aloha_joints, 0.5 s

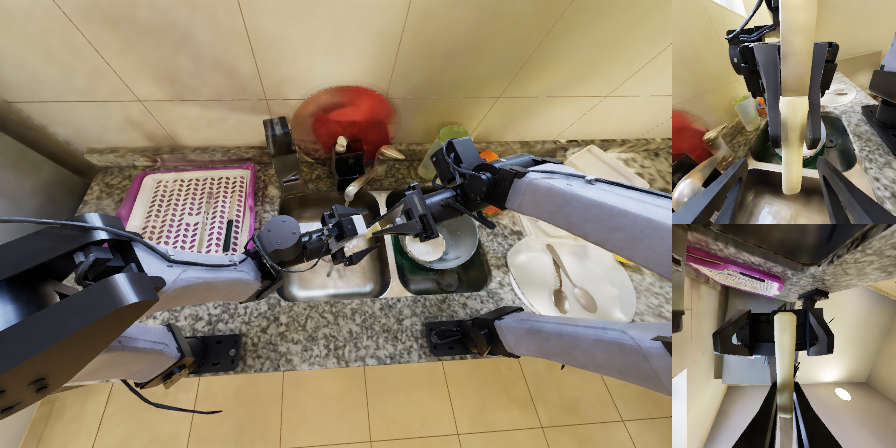R joints 14 84 53 -48 -76 88, 202 -83 205, -20 95 -23, -94 -25 -21, 16. L joints -53 103 31 69 21 14, 220 -77 156, 27 -96 -6, -94 -25 -22, 73. Camera 49 12 562, 42 -5 -91, -5 -100 3
[-0.925, 1.797, 0.537, 1.208, 0.361, 0.240, 0.79, 0.253, 1.465, 0.921, -0.842, -1.324, 1.532, 0.18]

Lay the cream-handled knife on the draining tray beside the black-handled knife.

[-0.932, 1.797, 0.520, 1.271, 0.368, 0.238, 0.34, 0.265, 1.457, 0.931, -0.815, -1.301, 1.545, 0.00]
